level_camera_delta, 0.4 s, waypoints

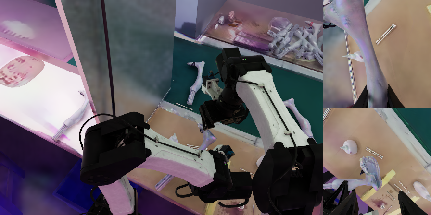R 156 631 457, -13 98 12, 95 8 32, 65. L 82 725 379, -15 68 72, 53 67 -52, 26. Camera 809, 0 77 64, 100 0 0

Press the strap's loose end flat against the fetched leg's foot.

R478518516507487493501 L500500500500500500474
